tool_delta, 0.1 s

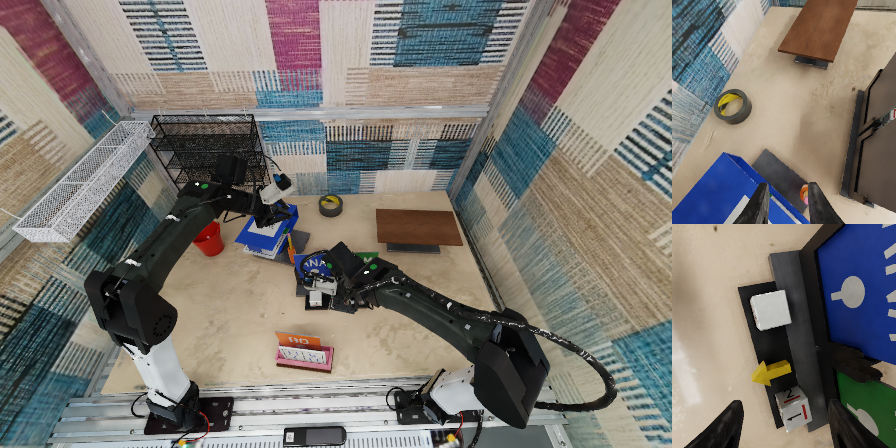R 3 674 325, -26 91 33, 17 -29 94, 63. L -145 533 503, 68 64 36, 37 12 -92, 29. Camera 784, -1 76 65, 100 1 0

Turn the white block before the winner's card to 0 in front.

R529491506514474490503 L495462461518504501501
